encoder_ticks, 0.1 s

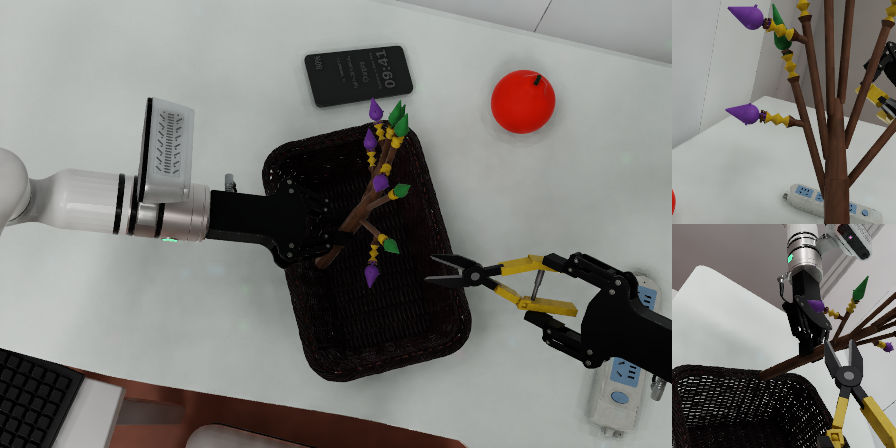R joints 84 57 -72 99 76 86 145, 305 -164 289, 32 83 -45, 82 0 57, 50. L joints -15 -107 -91 -74 -101 75 257, 332 42 223, 20 -93 -31, -94 -27 20, 15. Camera 145 -1 1005, 24 6 -97, 24 -97 0
3003,2701,1233,3170,2915,3032,3694,50,1881,828,1013,1204,896,2906,4977,15

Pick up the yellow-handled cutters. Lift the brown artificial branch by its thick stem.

3019,2702,1237,3178,2914,3027,3680,46,1881,811,999,1251,874,2925,5070,0
